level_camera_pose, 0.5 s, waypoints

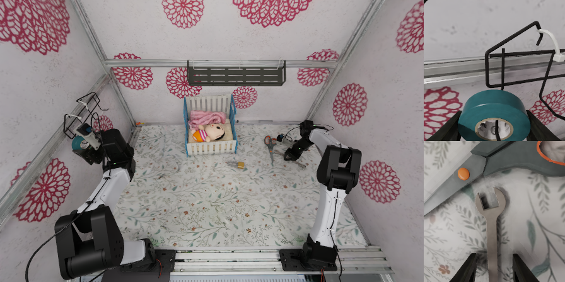R 416 790 538, -19 97 15, 65 1 76, 42. L -486 488 393, -97 1 26, 26 1 97, 71. Camera 804, -1 77 64, 100 1 0
R604697385481597515565501576042 L378622348403501526526501597071

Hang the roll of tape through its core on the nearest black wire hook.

R604701384480597516563500577042 L378623349404500528528501596030
